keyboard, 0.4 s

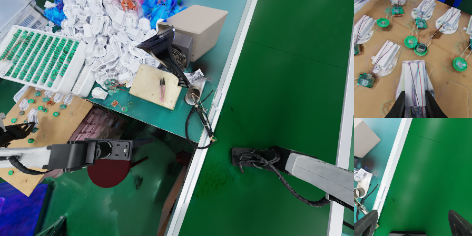R 363 136 184, 0 90 44, 100 3 -5, 94. L -836 529 59, -7 72 69, 99 -1 11, 26. Camera 442, -2 99 17, 100 2 0

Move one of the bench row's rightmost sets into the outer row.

L> f6 s1 x26
